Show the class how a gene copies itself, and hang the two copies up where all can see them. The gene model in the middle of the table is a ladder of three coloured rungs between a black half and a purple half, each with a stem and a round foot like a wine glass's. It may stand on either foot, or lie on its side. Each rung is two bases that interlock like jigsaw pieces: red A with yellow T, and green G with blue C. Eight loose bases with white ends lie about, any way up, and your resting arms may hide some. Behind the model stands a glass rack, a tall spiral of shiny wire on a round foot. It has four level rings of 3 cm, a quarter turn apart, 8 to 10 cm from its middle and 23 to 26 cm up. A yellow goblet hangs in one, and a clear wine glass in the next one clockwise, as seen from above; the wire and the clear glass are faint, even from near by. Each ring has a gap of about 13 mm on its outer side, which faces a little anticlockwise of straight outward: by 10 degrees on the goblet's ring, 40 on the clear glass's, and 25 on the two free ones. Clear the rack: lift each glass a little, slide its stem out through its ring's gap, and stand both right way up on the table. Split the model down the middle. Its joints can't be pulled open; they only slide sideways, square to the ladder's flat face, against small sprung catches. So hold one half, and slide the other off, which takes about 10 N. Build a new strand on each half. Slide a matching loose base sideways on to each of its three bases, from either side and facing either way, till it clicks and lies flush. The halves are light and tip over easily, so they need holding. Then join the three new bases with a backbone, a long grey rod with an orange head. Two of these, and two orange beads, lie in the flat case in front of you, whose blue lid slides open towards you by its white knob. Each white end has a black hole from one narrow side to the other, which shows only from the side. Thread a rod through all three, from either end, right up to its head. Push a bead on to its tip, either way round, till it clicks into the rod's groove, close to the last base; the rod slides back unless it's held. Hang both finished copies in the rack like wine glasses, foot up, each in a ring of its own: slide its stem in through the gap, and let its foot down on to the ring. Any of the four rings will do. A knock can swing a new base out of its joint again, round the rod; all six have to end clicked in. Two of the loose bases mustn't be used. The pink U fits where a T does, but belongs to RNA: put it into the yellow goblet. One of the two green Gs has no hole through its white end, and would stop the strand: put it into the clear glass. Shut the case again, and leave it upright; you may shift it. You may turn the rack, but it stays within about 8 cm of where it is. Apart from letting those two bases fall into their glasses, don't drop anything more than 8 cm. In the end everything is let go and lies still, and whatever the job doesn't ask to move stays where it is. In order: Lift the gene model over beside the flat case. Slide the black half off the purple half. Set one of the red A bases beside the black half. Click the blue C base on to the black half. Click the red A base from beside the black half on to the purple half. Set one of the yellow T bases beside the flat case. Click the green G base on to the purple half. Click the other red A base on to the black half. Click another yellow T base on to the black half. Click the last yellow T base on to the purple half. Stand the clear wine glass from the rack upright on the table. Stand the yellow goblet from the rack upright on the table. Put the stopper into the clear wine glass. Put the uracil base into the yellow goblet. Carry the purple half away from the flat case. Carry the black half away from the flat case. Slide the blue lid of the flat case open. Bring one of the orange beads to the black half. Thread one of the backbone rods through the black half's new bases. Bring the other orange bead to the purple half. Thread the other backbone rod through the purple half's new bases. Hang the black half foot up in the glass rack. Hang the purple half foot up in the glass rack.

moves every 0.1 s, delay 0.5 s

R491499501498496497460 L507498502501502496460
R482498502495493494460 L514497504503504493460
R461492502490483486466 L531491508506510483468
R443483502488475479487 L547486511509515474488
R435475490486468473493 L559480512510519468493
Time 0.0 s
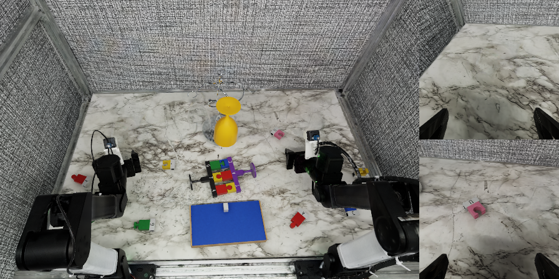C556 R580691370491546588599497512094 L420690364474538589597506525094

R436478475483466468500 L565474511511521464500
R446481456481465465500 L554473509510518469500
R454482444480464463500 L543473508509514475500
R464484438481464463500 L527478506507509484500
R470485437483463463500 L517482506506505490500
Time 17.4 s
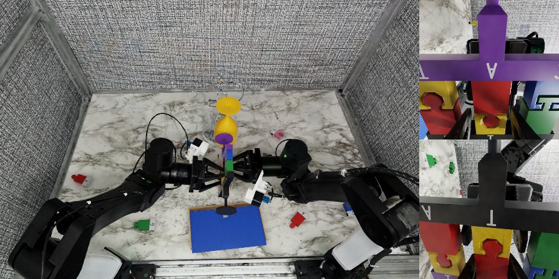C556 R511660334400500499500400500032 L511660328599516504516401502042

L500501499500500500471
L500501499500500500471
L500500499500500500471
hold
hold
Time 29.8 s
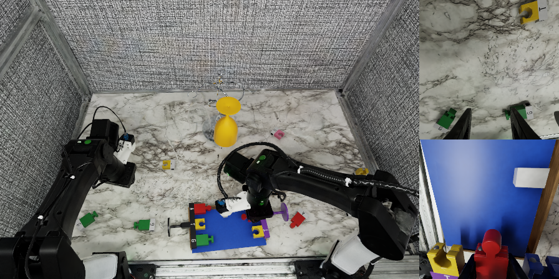C556 R531692310501599485489515598031 L434679335503597524598501482042

L501493503504499498500
L500496502
hold
hold
hold
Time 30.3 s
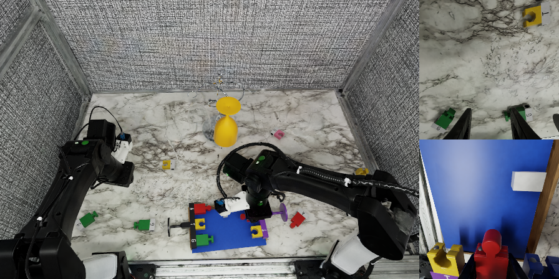C556 R531692310501599485490515598031 L434678335504596527599500484042

hold
R500504499
R500508499500499499490
R501509499
R501510499
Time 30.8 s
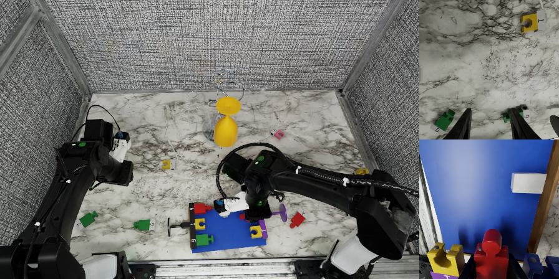C556 R530692310501599485490515598031 L434677336505596529599499485042

R501509500
R501509500
R500507500
R500507500
R500507501
R501506501
R501504501
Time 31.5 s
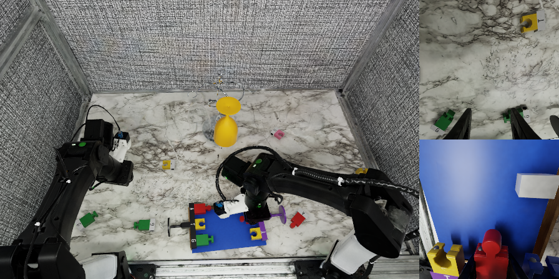C556 R531696309502599484490516598031 L434677336505596529599499485042

R501502501
hold
hold
hold
hold
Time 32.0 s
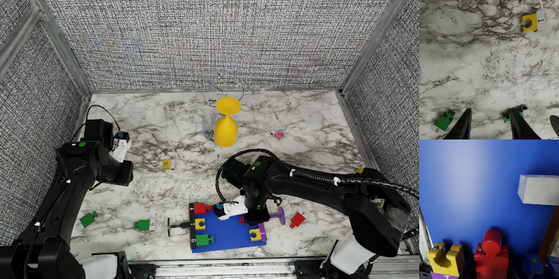C556 R530698309501599485490515598031 L434677336505596529599499485042

hold
R501500501501500499514
R501500501501500499512
R501500501501500499511
hold
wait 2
